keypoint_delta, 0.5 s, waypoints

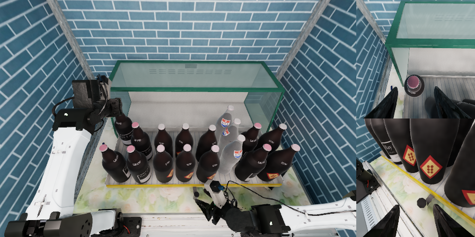R 105 660 150, -70 46 55, 68 20 70, 55. L -262 439 446, -3 58 81, 100 0 4, 60. Camera 798, 1 76 65, 100 -1 0

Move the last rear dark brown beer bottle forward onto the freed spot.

R500500500497499497503501503 L500503496504506496495506495
